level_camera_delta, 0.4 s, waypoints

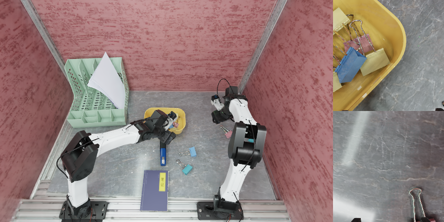R 294 785 553, -7 96 28, 93 -4 37, 54. L 13 781 466, 48 77 42, 69 -3 -72, 77. Camera 886, 0 79 61, 100 0 0

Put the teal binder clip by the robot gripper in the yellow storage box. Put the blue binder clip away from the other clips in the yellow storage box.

R605507471465465479501 L581523437494556518501
